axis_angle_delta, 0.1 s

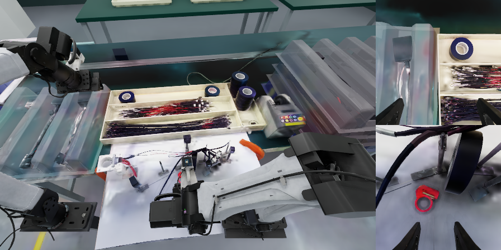R 90 -109 52, 59 5 -80, 11 -99 2, 45. L 405 273 211, 52 5 -85, 10 -99 0, 94. Camera -72 -104 626, 59 0 -81, 0 -100 0

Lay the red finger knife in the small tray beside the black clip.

right position: 0.3 0.2 0.1; rotation: 0.41 -0.91 0.01 1.3; gripper: 4.5
left position: 0.0 0.0 0.0; rotation: -0.05 0.98 -0.20 0.1; gripper: 9.5
